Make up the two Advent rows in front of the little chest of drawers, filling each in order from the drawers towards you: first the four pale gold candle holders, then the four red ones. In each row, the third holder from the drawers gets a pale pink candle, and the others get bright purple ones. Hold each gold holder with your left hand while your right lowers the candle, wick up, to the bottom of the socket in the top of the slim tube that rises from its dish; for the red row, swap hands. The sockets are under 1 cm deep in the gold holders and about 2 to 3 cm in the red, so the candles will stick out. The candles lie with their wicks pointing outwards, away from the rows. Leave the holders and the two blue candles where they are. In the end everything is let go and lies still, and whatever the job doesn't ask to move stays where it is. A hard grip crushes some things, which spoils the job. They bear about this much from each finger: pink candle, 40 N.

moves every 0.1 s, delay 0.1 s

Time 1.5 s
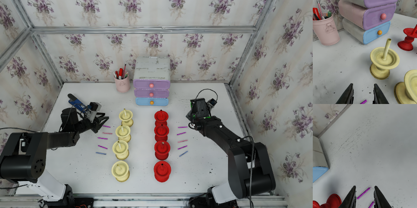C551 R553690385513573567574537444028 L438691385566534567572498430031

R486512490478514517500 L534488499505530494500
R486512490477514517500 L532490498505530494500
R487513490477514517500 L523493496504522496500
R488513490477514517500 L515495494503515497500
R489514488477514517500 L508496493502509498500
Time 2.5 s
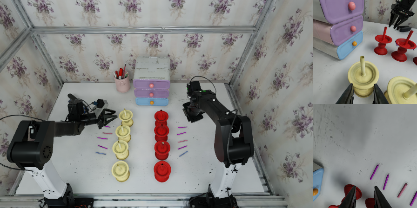C551 R544697386492596526536527411028 L450687385587525542544498410031

R495508487482510512500
R495507486482510512500
R496506487481510513500
R498505489484509511500
R498507488482510512500
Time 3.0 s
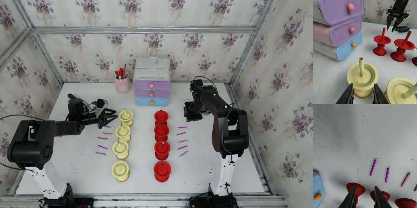C551 R543700386479597511520516403028 L450687385588525541542498409031

R497507486480511514500
R496504489484508511500
R498503488488506507500
R497499487491503504500
R497498489493502503500
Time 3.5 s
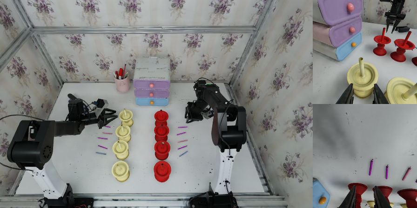C551 R542703386468595502510505401028 L450687385588525541542498409031

R498498489493501502500
R499499490494501501500
R500499492495501501500
R500501494496501500500
R500501497
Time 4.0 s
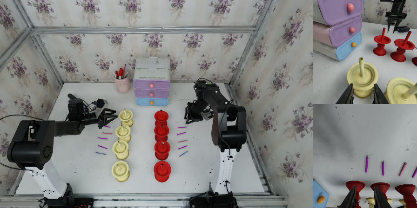C551 R542702384466594498509501400028 L450687385588525541542498409031

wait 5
R501503501
R501506501
R500507501
R501510501
R501512500
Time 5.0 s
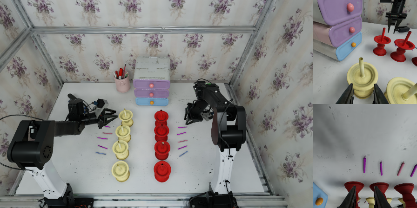C551 R542703383466594496508499400028 L450687385588525541542498409031

R501512499
R501513498
R501514499
R501513499
R501514499
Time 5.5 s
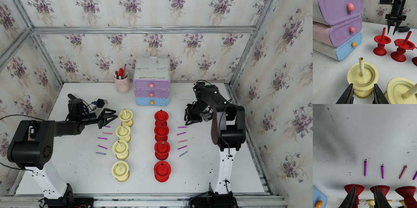C551 R542705383466594497508500400028 L450687385588525541543498410031

R501514499
R501513498
R501513498500501500500
R501514498
R501512499
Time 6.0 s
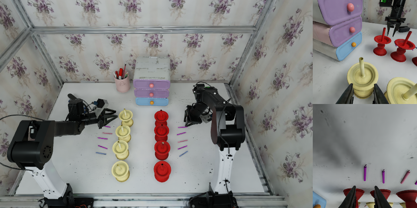C551 R542708383466594497508499400028 L450687385588525541543498410031

R501513499
R501513499
R501513498
R501513499
R501513499
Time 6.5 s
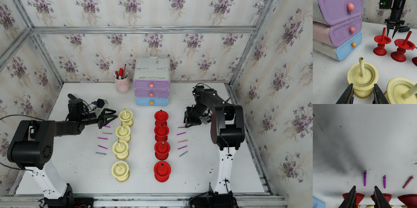C551 R542711383466594497508500400028 L450687385588525541543498410031

R501513498
R501513498
R501513498
R501513498
R501513498
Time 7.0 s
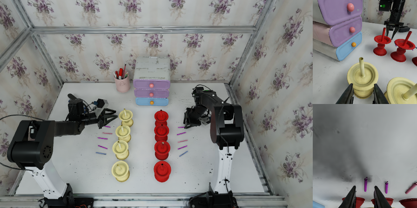C551 R542713384466594497508500400028 L450687385588525541543498410031

R501513498
R501513498
R501513497
R501514497
R500500500
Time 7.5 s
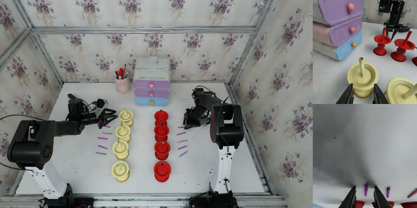C551 R542715384466594498507500400028 L450687385588525541543498410031

R500500500500500500500
hold
hold
hold
R500501500500500500472
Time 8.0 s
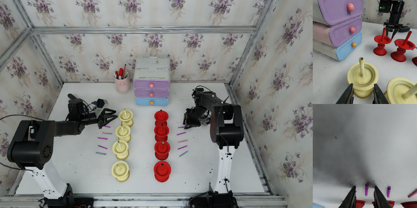C551 R542715384465594498507500400028 L450687385588525541543498410031

R500501499500500500472
R500501499500500500489
hold
hold
hold
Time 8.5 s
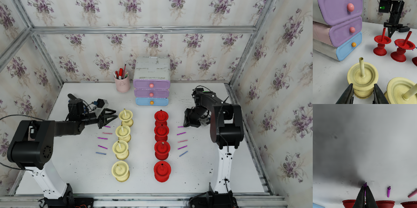C551 R542715384465594498507500400003 L450687385588525541543498410031

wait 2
R500495499
R500489500
R500481500506494498497 L503502503
R499474500511489496497 L507504505
R497466501517484494497 L511506508
R496461502521481493497 L512506511
R491460503523479492497 L513504512
R488463504523478491497 L513502513
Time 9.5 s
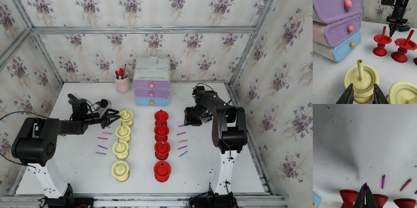C551 R541708383468595504518510402003 L454689386588525540541498409031

R486465503523478491497 L514501513
R485465504523478491497 L514501513
R483464504524478491497 L513501512
R482464504524479491497 L512501510
R479464504525479491497 L507500508
